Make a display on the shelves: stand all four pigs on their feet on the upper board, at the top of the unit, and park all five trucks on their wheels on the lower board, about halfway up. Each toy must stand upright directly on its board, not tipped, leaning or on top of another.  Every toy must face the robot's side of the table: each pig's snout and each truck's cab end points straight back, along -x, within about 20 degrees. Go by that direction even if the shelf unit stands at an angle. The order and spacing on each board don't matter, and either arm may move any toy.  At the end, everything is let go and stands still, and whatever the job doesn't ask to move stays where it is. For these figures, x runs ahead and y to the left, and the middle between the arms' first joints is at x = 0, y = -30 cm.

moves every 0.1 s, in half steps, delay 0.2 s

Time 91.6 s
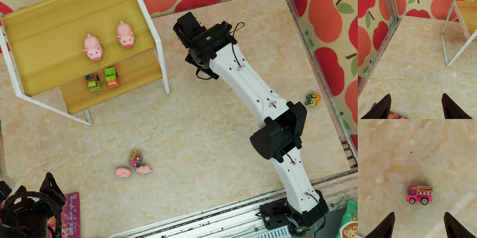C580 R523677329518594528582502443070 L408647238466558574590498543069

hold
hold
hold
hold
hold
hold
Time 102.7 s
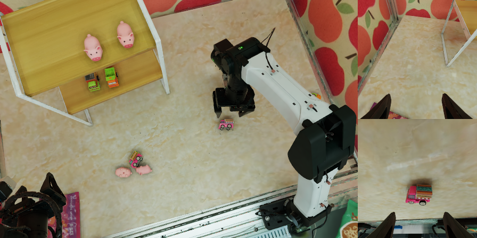C580 R538679285501592461600499501067 L409647238466558574590498543069

R488544490507496504500
R488534490507496504500
R490524491505498504500
R492518491
R491508493
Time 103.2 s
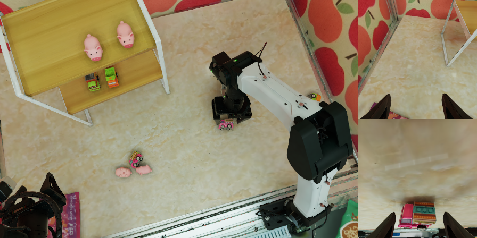C580 R539689282501592460600499501067 L409647238466558574590498543069

R491504495
R490500497
R493498496
R493498496
R493498494
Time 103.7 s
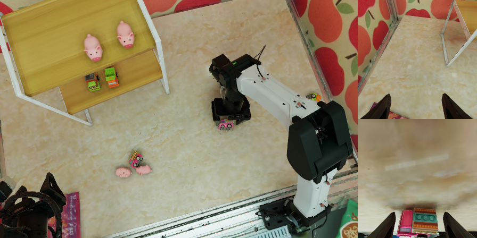C580 R539690282501592460600500501067 L409647238466558574590498543069

R493494496
R494492500
R497490503
R499492504
hold
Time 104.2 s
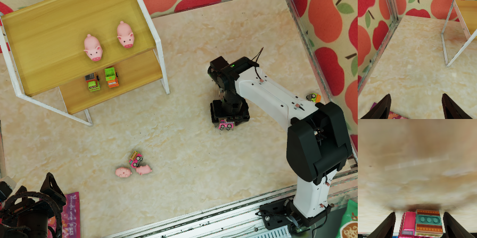C580 R538691281501592461600500503067 L409647238466558574590498543069

hold
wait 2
R502502499499500498495
R502502499499500498495
R502502499499500498492
R502502499499500498492
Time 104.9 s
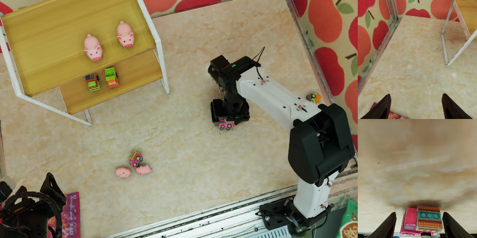C580 R538690281500593462600501502063 L409647238466558574590498543069

R502502499499500498492
R502502499499498498492
R502502499498498499492
R502502499498498499492
R502502501498498499492
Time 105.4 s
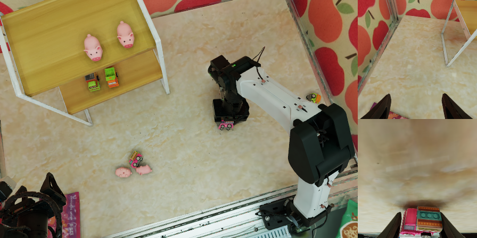C580 R538690281500593462600500502048 L409647238466558574590498543069

R502502501498500499492
R499502502500500500492
R499502502500500500495
R499502502500500500506
R494490507503498503500
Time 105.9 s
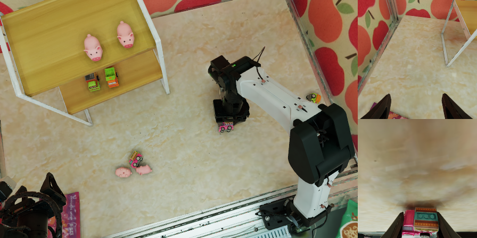C580 R538690281501592461600500502044 L409647238466558574590498543069

R491480510505496505500
R476470520517492520500
R465464529527488530500
R451458527543480548500
R440450527556474560500
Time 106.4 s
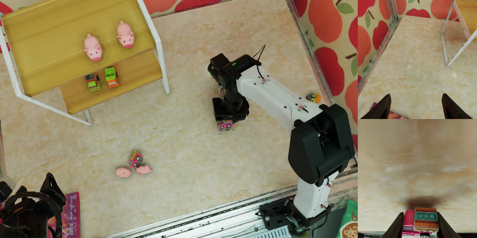C580 R537688283498594465600504504044 L409647238466558574590498543069

R436444519568466569500
R429440521577462574500
R429436517581458575500
R429428517585456574500
R426422520589452573500
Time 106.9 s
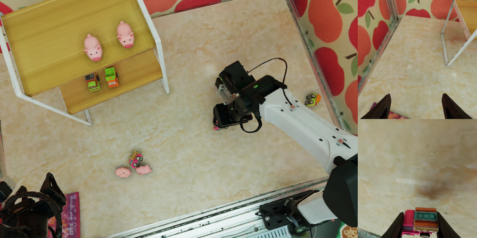C580 R531682281470595492591531527044 L409647238466558574590498543069

R423418522592452572500
R406422544593450568500
R392428565594448564500
R376440585593446560500
R370458590592446555500
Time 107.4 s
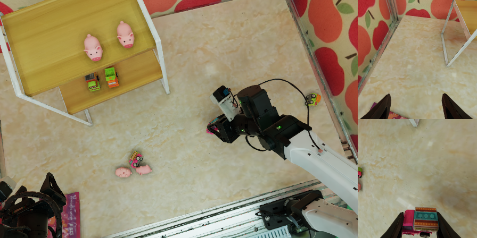C580 R521675282438576518566539564044 L409647238466558574590498543069

R381484576586448548500
R390488564585450545500
R407474550579458543500
R420464541573464542500
R438464526560472536500
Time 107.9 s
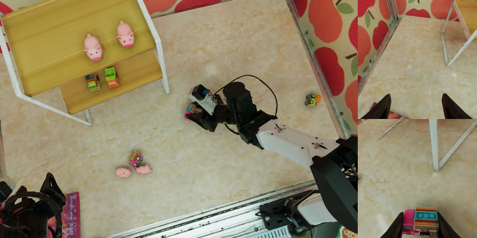C580 R504685294419555521538522590044 L409647238466558574590498543069

R453476518548478530500
R468486510535484523500
R478494504524488517500
R486500498518492511500
R490506493510494507500
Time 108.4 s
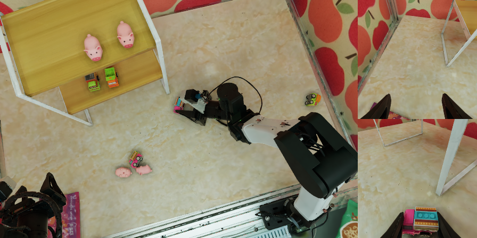C580 R496685298411539522526506596044 L409647238466558574590498543069

R494506492507494506500
R494506492505496504500
R496506493503496503500
R496504493
R496504493
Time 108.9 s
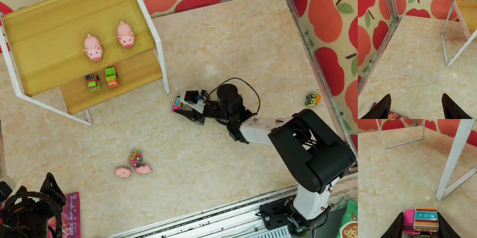C580 R496685298409536522525503597044 L409647238466558574590498543069

R496506491
R498506491
R500506494
R502506494
R504506495
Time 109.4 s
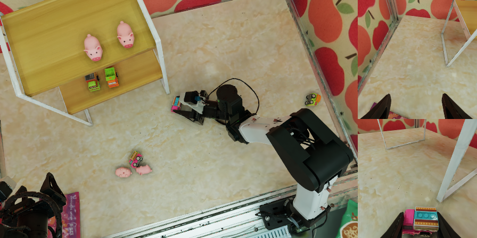C580 R495685298409535522524502597044 L409647238466558574590498543069

R504506495
R504504495
R503504497
R502504499
R502504499
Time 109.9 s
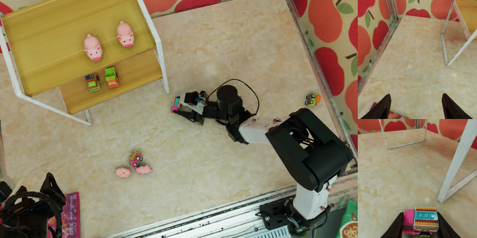C580 R495685298408534521523502597044 L409647238466558574590498543069

R502504499
R502504499
R502504499
R502504499
R502504499
R502504499
R502504499
hold
R502504501499500498524
R500504500499500498524
R497492503504500501514
R490474514510500507500
R490472514512500510500
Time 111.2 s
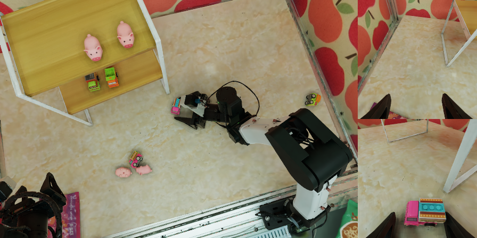C580 R497690296410540519523506597067 L409647238466558574590498543069

R490472514512500510500
R504470509510498507500
R520472504507496506500
R550474500499500502500
R574470494496506499500
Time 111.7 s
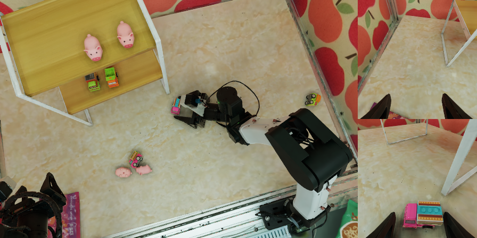C580 R496688296409537520523503597067 L409647238466558574590498543069

R579468506483524495500
R568472515469536491500
R522462531457556490500
R490454541448574487500
R466428545446590493500
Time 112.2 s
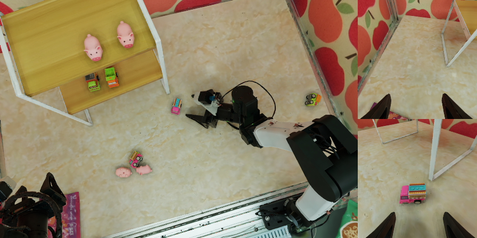C580 R508684298415543529537511592067 L409647238466558574590498543069

R451402542451598498500
R465380527459602507495
R479372515465604513495
R506398500470600512492
R523426494474596509492
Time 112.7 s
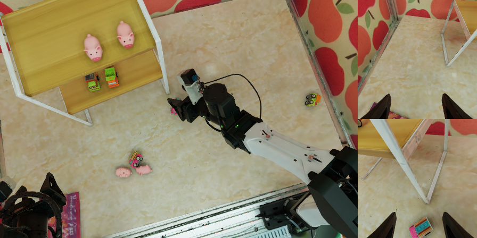C580 R493665302435553554574530560063 L409647238466558574590498543069

R544490492478596496492
R555536489479596486492
R560582478492598471492
R563618470499600458495
R555620453523588450500
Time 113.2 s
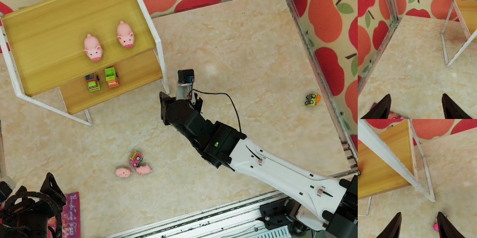C580 R492659298468560574593535513048 L409647238466558574590498543069

R544594446546576449500
R526560447561552455500
R502536455569534463500
R512514487558522473500
R521500514547516480500
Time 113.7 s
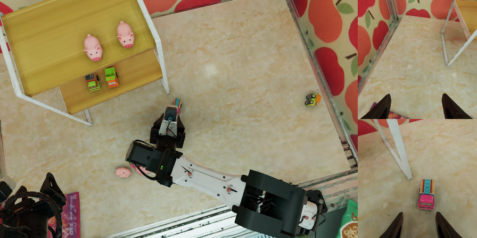C580 R491685285513548587598507482046 L409647238466558574590498543069

R528484533532512488500
R526480541525510493500
R528486541517506492500
R529494537512506489500
R527494537509504490500
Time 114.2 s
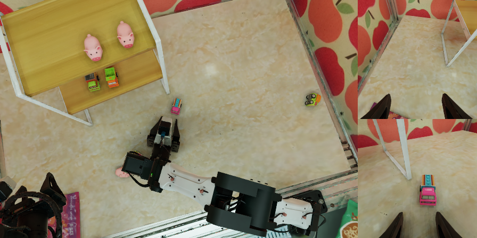C580 R491687286518532593598506479046 L409647238466558574590498543069

R524488538509504492500
R528490533509506490500
R527488530507506491500
R524484526506506493500
R526488520507506491500
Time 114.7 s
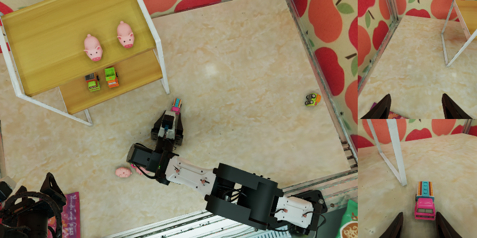C580 R494688292519530594598505479046 L409647238466558574590498543069

R525488513507506491500
R522486510506504493500
R521486508504506493500
R521486508504506493500
R521486506504506495500
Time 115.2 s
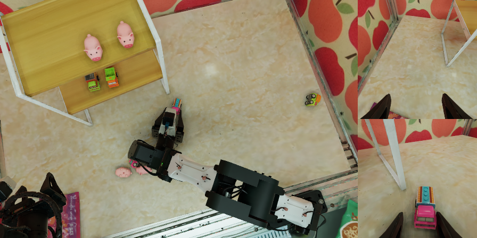C580 R494688294519529594598504479046 L409647238466558574590498543069

R521486508504506495500
R519486505504506495500
R515488504504504495500
R510488501
R504490499
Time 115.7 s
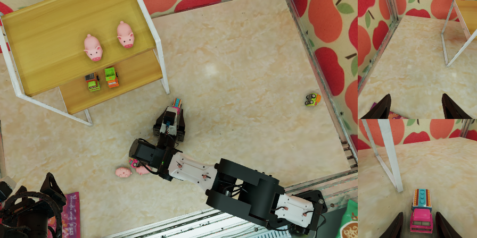C580 R497688295521527594597502478046 L409647238466558574590498543069

R500492500
R498492501
R498492501
R498494501
R498496501
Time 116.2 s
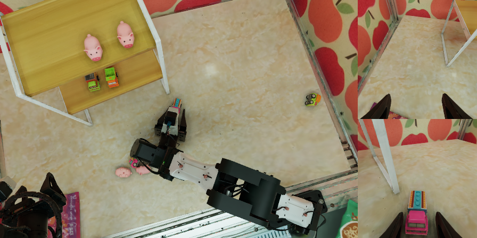C580 R497687295522527594597501477046 L409647238466558574590498543069

hold
hold
hold
R498502499499500502495
R498502499499500502495
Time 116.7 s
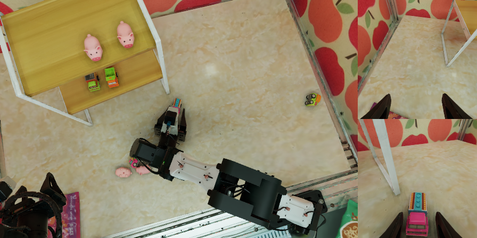C580 R497687295522527594597501477046 L409647238466558574590498543069

R498502499499500502492
R498502499499500502492
R498502499499500502492
R498502499499500502492
R498502499499500502492
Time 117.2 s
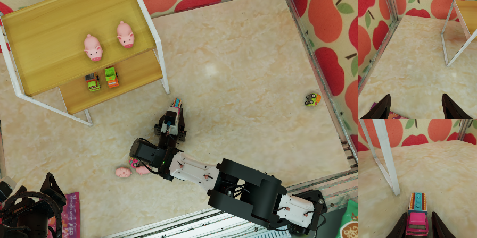C580 R497687295522527594597501477033 L409647238466558574590498543069

R498502499499500502492
R498502499500500500492
R500502500500500500492
R500500500500500500495
R498502499500500500506
